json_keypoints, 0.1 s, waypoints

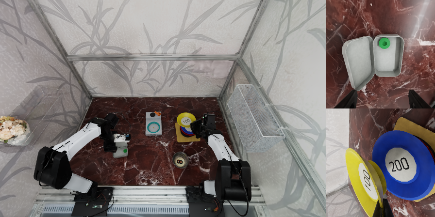R 366 -259 131, 64 34 -69, -61 -32 -72, 4. L 247 226 99, -1 1 -100, -98 -19 1, 69. Camera -107 -85 905, 63 1 -78, 1 -100 -1
{"right": {"points": [290.1, -300.3, 213.5, 373.5, -255.2, 139.1, 359.2, -262.8, 122.1]}, "left": {"points": [247.9, 225.7, 218.5, 203.3, 217.9, 98.8, 290.7, 235.0, 98.3]}}

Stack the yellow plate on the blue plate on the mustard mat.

{"right": {"points": [281.5, -326.1, 210.2, 362.1, -276.0, 136.2, 350.3, -282.7, 121.5]}, "left": {"points": [247.8, 225.8, 218.2, 202.7, 217.8, 98.4, 291.3, 235.5, 97.9]}}
